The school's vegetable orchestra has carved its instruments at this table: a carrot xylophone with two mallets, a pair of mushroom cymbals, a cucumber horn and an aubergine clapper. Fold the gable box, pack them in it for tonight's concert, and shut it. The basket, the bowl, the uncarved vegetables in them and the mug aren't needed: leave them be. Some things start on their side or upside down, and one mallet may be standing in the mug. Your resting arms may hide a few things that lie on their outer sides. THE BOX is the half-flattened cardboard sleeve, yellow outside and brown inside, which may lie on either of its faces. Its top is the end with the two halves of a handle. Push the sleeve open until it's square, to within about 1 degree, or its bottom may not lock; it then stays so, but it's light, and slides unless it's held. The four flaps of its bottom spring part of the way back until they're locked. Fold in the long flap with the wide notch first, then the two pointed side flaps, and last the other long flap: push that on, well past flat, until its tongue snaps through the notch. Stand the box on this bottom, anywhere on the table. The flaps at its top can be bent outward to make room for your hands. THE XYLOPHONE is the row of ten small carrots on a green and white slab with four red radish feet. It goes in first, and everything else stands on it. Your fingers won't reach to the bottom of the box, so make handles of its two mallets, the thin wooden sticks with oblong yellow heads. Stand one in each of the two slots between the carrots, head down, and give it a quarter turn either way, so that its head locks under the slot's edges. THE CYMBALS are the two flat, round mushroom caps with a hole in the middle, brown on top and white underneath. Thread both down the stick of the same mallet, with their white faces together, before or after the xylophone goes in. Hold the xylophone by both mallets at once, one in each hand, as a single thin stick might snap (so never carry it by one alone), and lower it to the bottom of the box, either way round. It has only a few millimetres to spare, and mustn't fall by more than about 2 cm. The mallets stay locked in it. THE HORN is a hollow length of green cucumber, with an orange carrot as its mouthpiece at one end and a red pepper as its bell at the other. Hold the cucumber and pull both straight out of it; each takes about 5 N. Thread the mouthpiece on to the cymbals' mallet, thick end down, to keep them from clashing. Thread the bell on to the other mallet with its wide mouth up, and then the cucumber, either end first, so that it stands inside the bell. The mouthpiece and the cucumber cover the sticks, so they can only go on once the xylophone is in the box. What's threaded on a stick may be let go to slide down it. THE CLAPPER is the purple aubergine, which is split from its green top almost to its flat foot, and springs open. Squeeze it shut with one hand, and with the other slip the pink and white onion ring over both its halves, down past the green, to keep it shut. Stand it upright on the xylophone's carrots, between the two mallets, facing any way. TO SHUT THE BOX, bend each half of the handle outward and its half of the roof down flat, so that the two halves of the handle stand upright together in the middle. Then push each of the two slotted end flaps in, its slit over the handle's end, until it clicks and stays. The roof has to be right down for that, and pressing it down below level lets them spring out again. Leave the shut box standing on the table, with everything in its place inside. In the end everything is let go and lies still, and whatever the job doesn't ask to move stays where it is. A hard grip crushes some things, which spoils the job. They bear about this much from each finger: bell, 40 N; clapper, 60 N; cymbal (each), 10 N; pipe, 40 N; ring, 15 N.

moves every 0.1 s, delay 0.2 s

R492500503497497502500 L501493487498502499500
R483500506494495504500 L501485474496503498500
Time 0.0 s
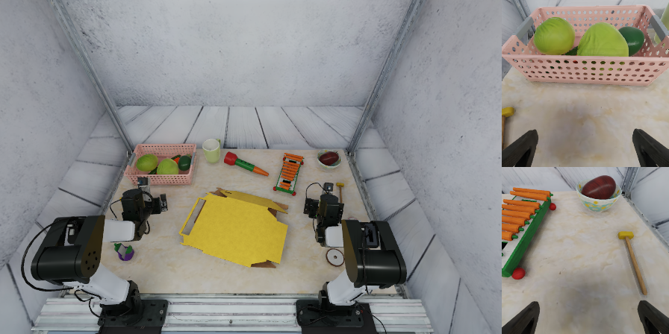C548 R575700384522549585597496478093 L402698387489549586599503510093

R476499509491492506500 L504478463495505497500
R478495510493493506500 L503482469495505498500
R477496508492493508491 L506493465491507497500
R474498507489492509491 L509501459486509496500
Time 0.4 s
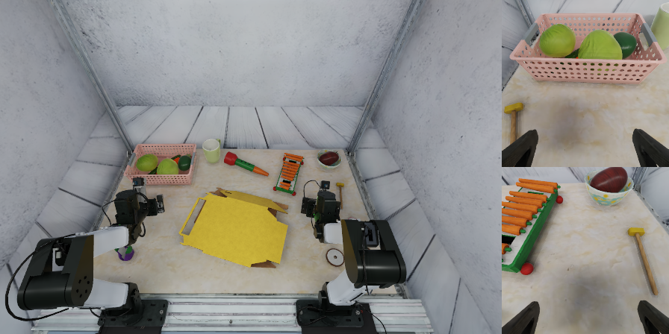C548 R570701386516555582599497483093 L402689380492548588600502509093

R472497508489491509495 L510499458486509495500
R466497510487490511489 L515499458483512494494
R462502508483489512491 L520503459479514493494
R457506508479489513484 L523504461477516492491
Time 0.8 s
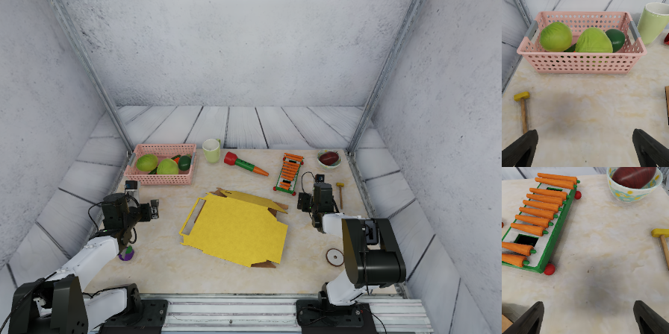C548 R563699390505563578600503491079 L403686370499556583600499502090

R456507506477489514488 L527504461477518490494
R457508503476490514483 L529507460477518487492
R457509501475490514489 L530507460478518485494
R457508500475491514484 L531505460479517483492
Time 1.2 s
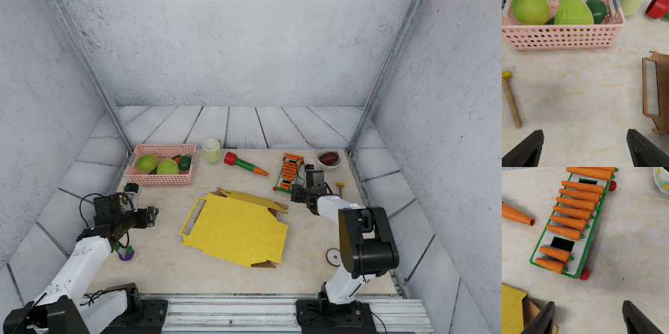C548 R550699396489575566599514500058 L408686360514571569599490490079

R456507499474491514489 L532504460480517481494
R456506498474492514484 L532502460482516479491
R457505497473493514489 L533499459483515477494
R457505495472493513484 L534497460485513475492
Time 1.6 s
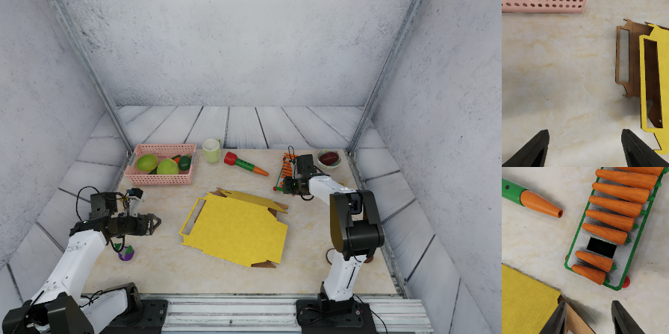C548 R538700401474584548596527505037 L415688350534579551594472480068

R458504494472494513489 L534494461487512473494
R458504492471494513484 L534492461488510471492
R458503491470495513489 L534492461489508470494
R458505490469496512488 L536492460491506469492
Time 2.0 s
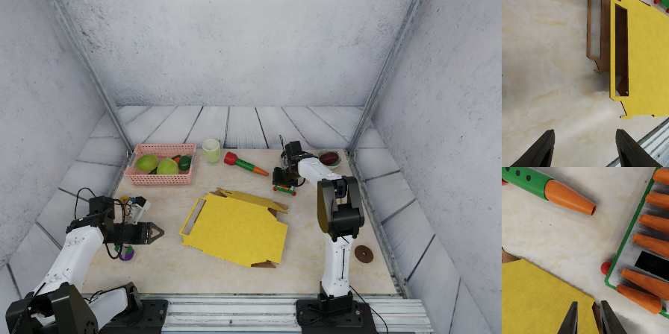C548 R525700406462588527592539504016 L422689340555576535584450478057

R458507488468497512491 L536493459491504468494
R461516485469497511500 L535494466492502469493
R466523483470498509500 L533494476494500471495
R472526481472499508500 L529494485495499475500
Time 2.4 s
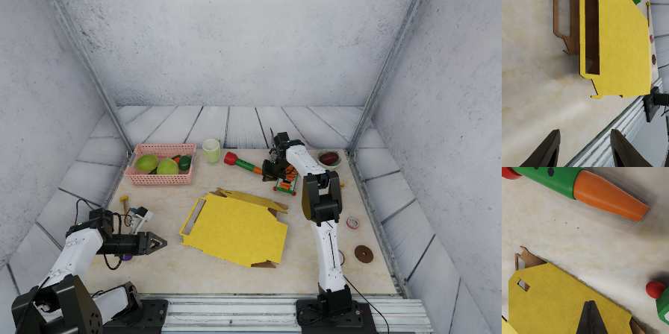C548 R512702411451587507587549498000 L430690330573563527568429481047

R482517478478500505500 L525496497496499478500
R492506475483500503500 L520498508497499482500
R498496474486500502500 L517500513498498484500
R497492484492500502500 L513499513498497487500
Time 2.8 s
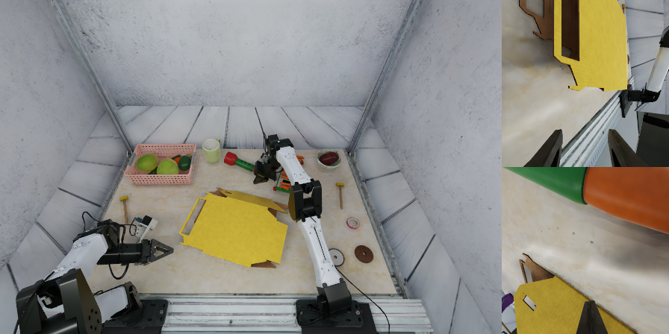C548 R505711410447584492585552490000 L437692327584550523554417484045

R497494489494500502500 L510498512499497488500
R497496490495500502500 L509497510498498489500
R497498492496500502500 L509498508498499490500
R498503493496500501500 L509498506497499491500
